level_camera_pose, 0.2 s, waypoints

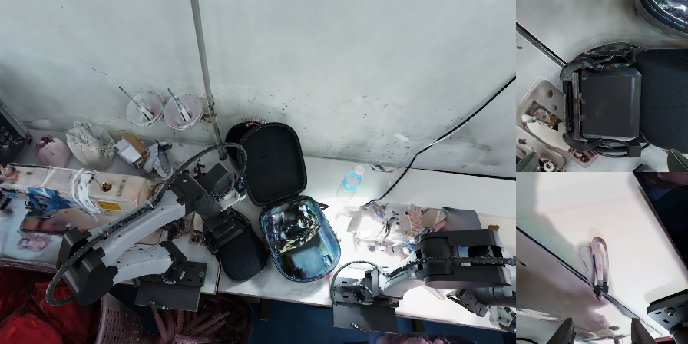R 558 853 139, -16 97 20, -73 2 -69, 43. L -98 827 338, 19 97 14, 57 0 -82, 93. Camera 946, 2 86 51, 100 -2 0
R640713285484597520427502431043 L476707334519597514557500418093

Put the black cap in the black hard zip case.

R639714285482597519425500433043 L476707334520597513557499418093
